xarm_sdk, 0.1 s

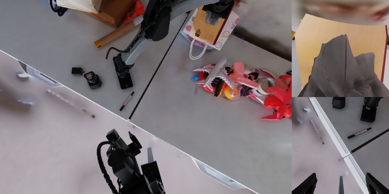R -72 -38 179, -17 62 -77, 97 26 0, 81. L 503 411 208, 35 38 -86, 74 -67 1, 68. Camera 47 3 812, 5 16 -99, 96 -28 0
right.set_servo_cartesian([-71.8, -38.4, 178.6, -179.9, -40.0, 104.8])
right.set_gripper_position(736)
left.set_servo_cartesian([502.5, 410.9, 207.7, 179.7, -30.9, 48.2])
left.set_gripper_position(621)

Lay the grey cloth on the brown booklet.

right.set_gripper_position(745)
left.set_servo_cartesian([501.6, 410.6, 208.8, 179.5, -30.2, 48.3])
left.set_gripper_position(767)
